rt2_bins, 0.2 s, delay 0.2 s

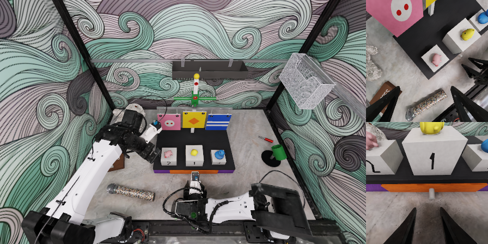R 192 11 46, 86 4 -50, 2 -100 -4, 48. L 285 199 213, 34 -29 -89, -64 -77 0, 96. Camera -55 59 792, 65 0 -76, 0 -100 0

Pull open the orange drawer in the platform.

0 129 128 127 128 129 128 132 128 128 128 128 128 128 1
